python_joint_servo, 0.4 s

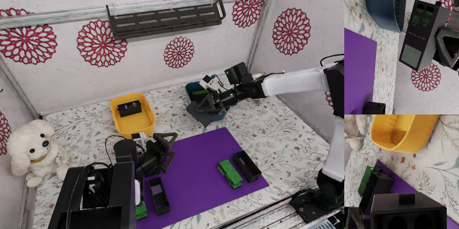R joints 16 107 70 -7 -51 23, 401 -54 135, 22 86 -46, 38 -51 -77, 44. L joints -15 90 23 53 50 -77, 296 96 121, 40 -90 -17, 5 -16 98, 84. Camera -80 239 651, 67 -25 -69, -36 -93 0
right.servo_j([0.288, 1.866, 1.219, -0.118, -0.881, 0.406])
right.gripper.move(0.044)
left.servo_j([-0.261, 1.566, 0.395, 0.930, 0.878, -1.347])
left.gripper.move(0.084)

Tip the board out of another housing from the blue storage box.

right.servo_j([0.447, 1.769, 0.769, 0.809, -0.706, 1.326])
right.gripper.move(0.000)
left.servo_j([-0.305, 1.718, 0.384, 1.348, 0.902, -1.581])
